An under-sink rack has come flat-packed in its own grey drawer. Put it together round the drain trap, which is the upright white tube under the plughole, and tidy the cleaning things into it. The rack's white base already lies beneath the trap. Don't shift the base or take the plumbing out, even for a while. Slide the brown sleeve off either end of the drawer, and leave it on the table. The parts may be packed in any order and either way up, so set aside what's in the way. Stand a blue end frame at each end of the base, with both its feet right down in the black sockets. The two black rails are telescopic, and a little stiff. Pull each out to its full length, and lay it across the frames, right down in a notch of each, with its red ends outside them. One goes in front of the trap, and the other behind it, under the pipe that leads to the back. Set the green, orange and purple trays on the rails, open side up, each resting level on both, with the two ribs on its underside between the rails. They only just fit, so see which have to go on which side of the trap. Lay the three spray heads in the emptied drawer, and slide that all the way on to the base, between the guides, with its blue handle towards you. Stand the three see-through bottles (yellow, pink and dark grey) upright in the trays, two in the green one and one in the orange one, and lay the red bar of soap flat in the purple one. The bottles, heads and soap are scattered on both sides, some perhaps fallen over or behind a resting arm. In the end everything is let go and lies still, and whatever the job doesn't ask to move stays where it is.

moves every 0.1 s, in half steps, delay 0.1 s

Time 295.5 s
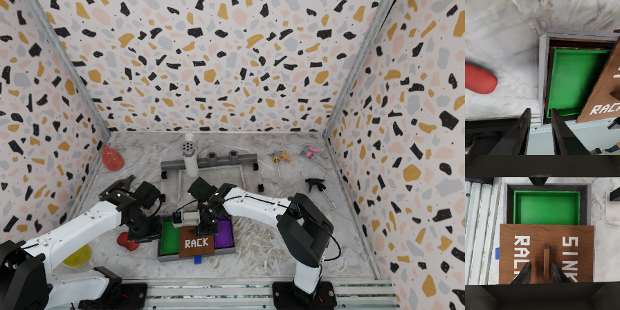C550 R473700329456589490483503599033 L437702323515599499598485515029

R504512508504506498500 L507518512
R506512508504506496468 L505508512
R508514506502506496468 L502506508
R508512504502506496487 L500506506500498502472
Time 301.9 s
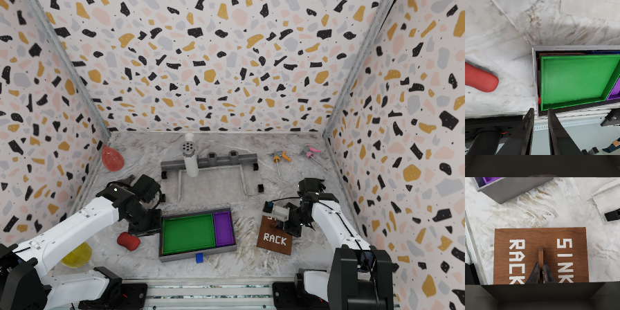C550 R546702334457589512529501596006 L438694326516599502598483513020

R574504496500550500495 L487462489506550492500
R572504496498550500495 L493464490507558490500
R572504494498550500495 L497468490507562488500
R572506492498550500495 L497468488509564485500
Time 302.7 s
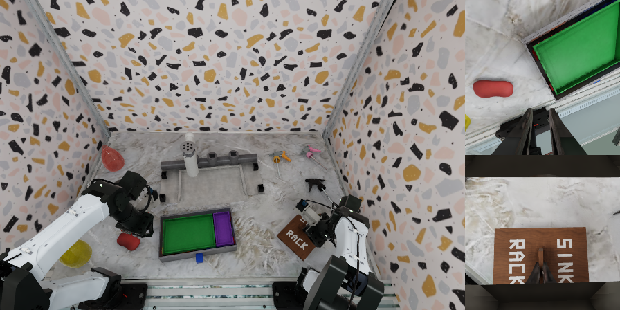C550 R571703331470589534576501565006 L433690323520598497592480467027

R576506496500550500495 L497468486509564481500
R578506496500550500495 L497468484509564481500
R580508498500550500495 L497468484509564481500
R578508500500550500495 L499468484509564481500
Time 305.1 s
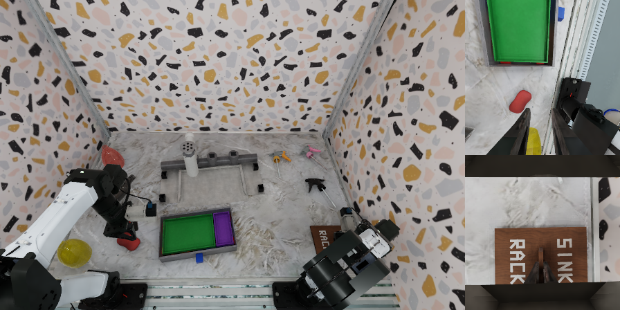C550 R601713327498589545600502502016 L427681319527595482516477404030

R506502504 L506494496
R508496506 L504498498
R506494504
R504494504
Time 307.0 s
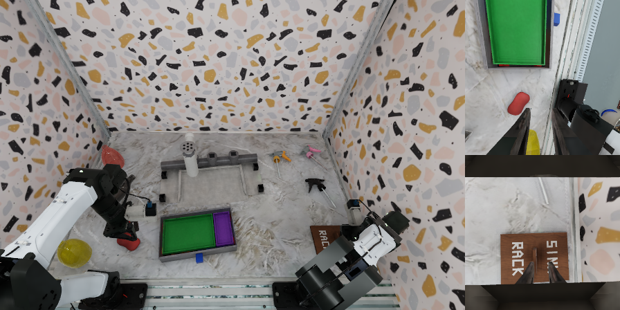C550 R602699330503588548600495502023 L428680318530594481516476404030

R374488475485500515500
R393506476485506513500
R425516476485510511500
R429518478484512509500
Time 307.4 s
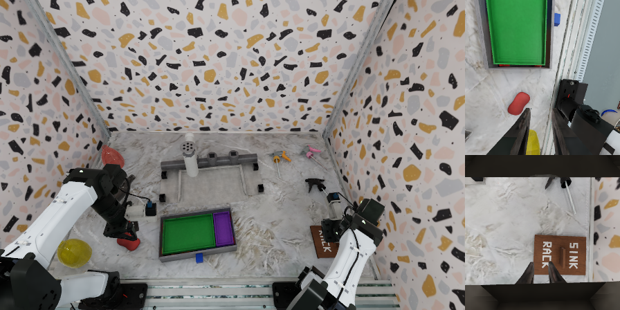C550 R583692330498588547600497509023 L428680318530594481516476404030

R429514480486512507500
R415514483488508505500
R439516481488512505500
R445512483490516503513
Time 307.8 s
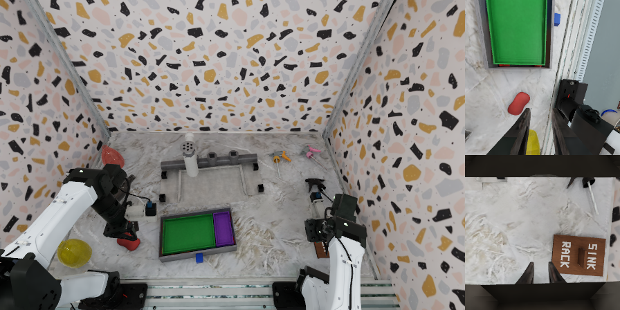C550 R569691329494590544599500514023 L428680318530594481516476404030

R443510487490518501513
R427508490490514499507
R452506493494518498500
R458500496498522498500
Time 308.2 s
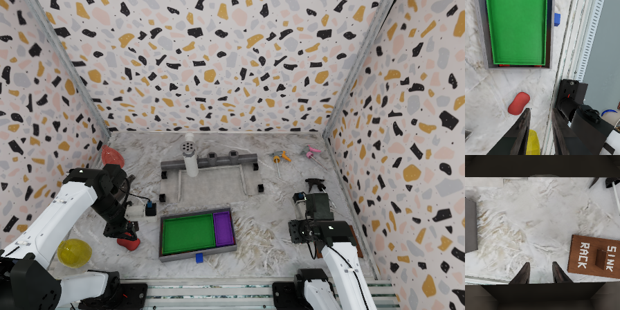C550 R556691327491591540598502518036 L428680318530594481516476404030

R454494503500522496500
R432490506500516496500
R453488511502518498500
R455488513504520498500
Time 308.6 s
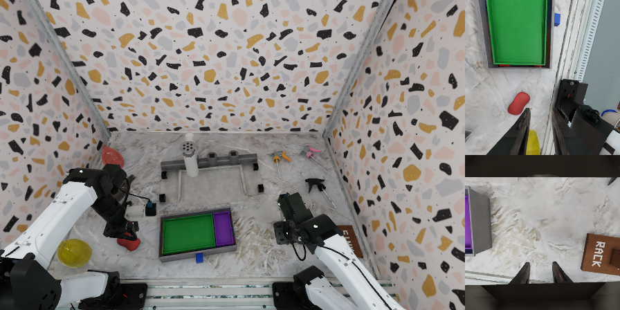C550 R545691326492593536598502518036 L428680318530594481516476404030

R449488513506518498500
R427484512506512498500
R445486515508512500500
R445488517508514500500
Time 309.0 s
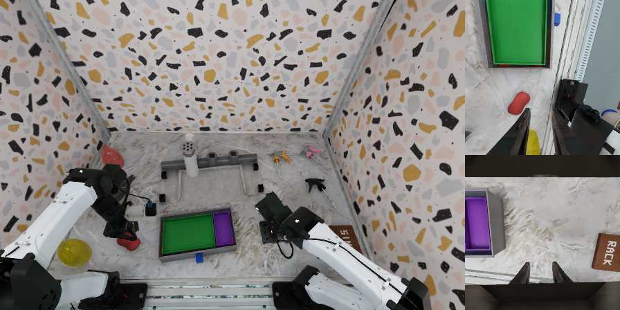C550 R534691325494594533599501517036 L428680318529594481516476404030

R439486515508512500500
R421480516508508500500
R439486515508508502500
R441488515508510502500
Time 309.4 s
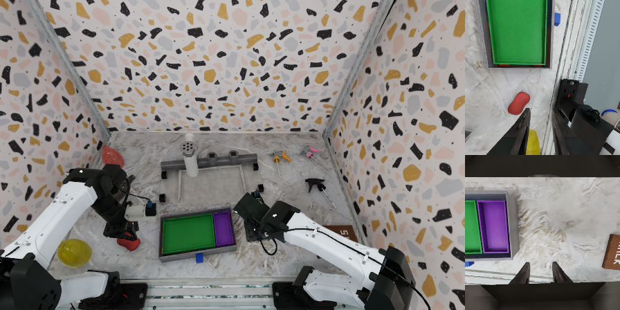C550 R523690326495595532599500516036 L428680318529594481516476404030

R437488514508508500500
R419486513508504500500
R439488511508504500500
R443490511508506500500
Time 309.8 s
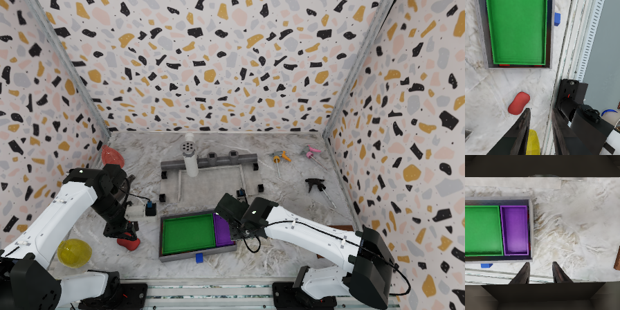C550 R511689326494595531599500516036 L428680318529594481516476404030

R439488513506506498500
R429490512506502498500
R440494509506502496500
R460506506506502496500
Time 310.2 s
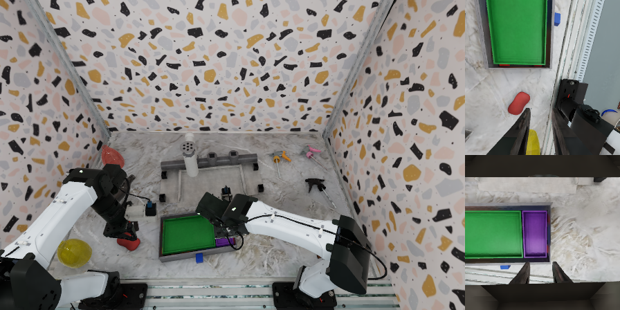C550 R499687327493595531599502517036 L428680318529594481516476404030

R472512506506504496500
R478518507506504496500
R478516509508504496500
R479510511508502498500
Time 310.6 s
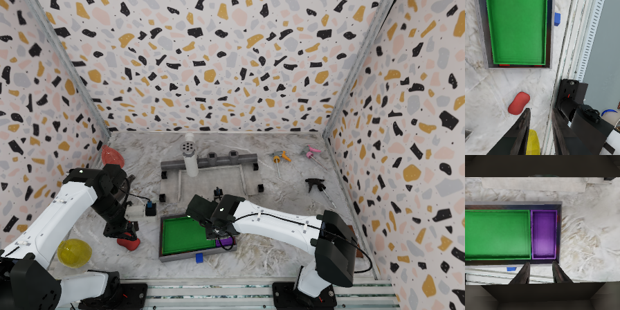C550 R494690327495595530599500517036 L428680318529594481516476404030

R479508511508502500500
R481506511508502500500
R480508509508502500500
R482508509508502500500
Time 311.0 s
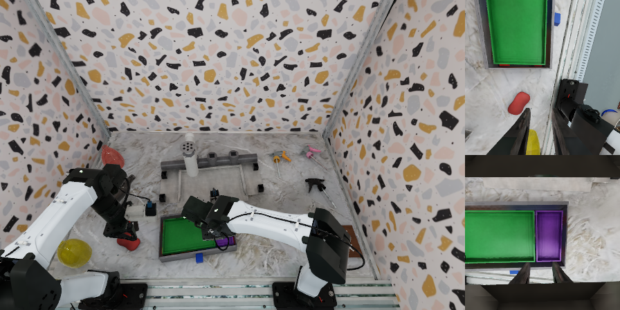C550 R491691327495595529599500516036 L428680318529594481516476404030

R486506509508502498500
R490502509508502498500
R494500508508500498500
R498500508508500498500
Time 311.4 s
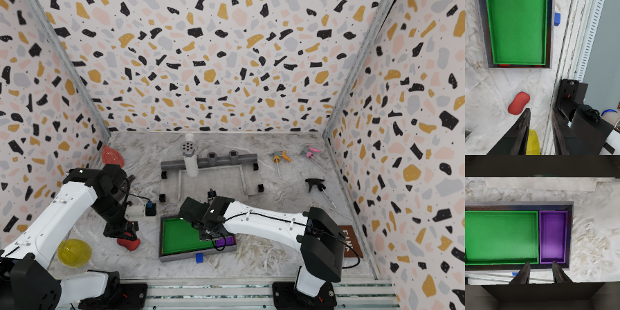C550 R489692327495595529599501516036 L428680318529594481516476404030

R498500508508502498500
R500500508508502498500
R500500508508502498500
R500500506
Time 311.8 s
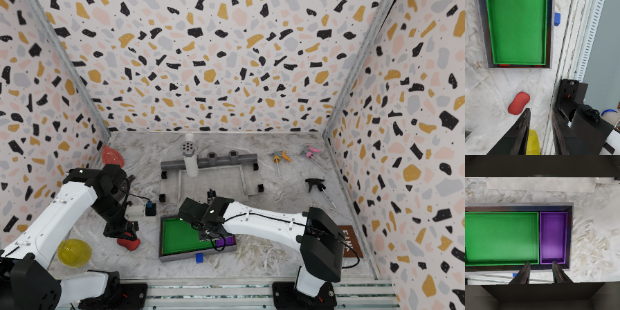C550 R489692327495595531599500516036 L428680318529594481516476404030

R500502504
hold
hold
hold
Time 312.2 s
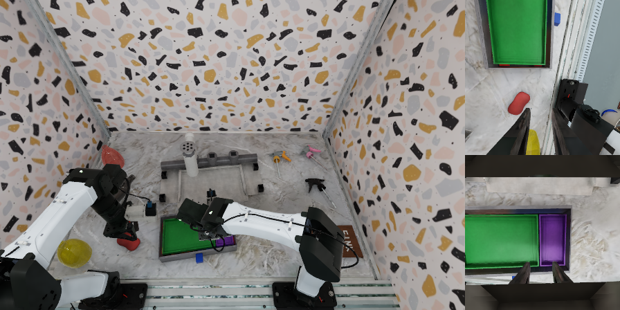C550 R489692328496594533599499516036 L428680318529594481516476404030

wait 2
R495528510
R489556521
R491560521
R495566522
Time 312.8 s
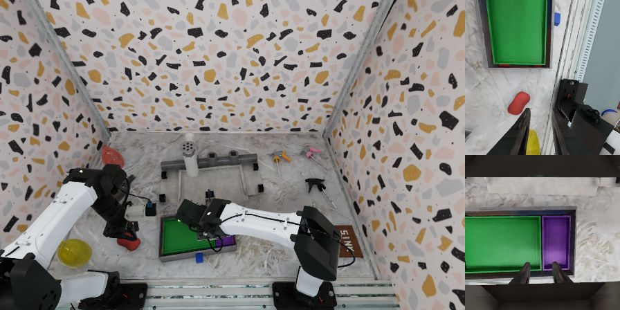C550 R487696329496594534599499516036 L428680318529594481516476404030

R495560526
R496558528
R497556524
R499536516
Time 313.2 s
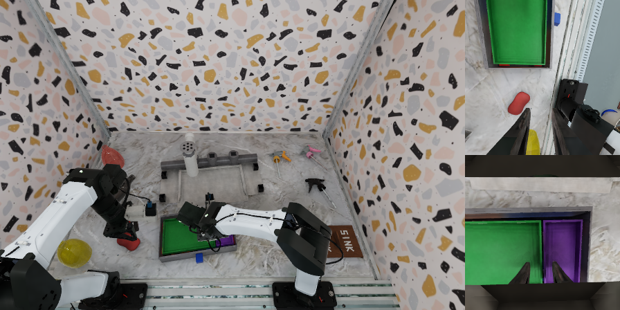C550 R486705332497594534599498515036 L428680318529594481516476404030

R499520510
R502508504
R506508502
R510510499
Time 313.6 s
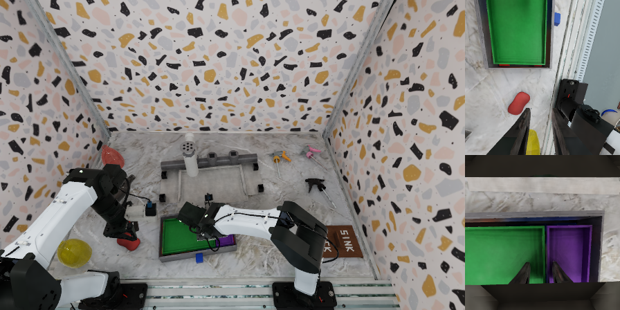C550 R485708334495594535599500515036 L428680318529594481516476404030

R510510499
R510508499496498498464
R508508498496498498464
R510506495496500498485
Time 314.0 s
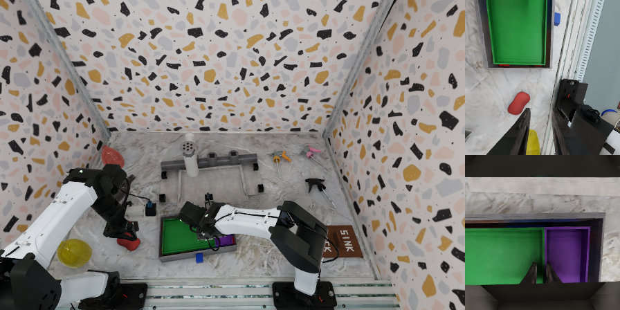C550 R485708335495594535599500516011 L428680318529594481516476404030

R506508492
R504508492496498498495
R506508492496498498495
R506508492
R506508492
R504508492
R506508492
R506508492
R506508492
R506486492
R504462492
R504440492
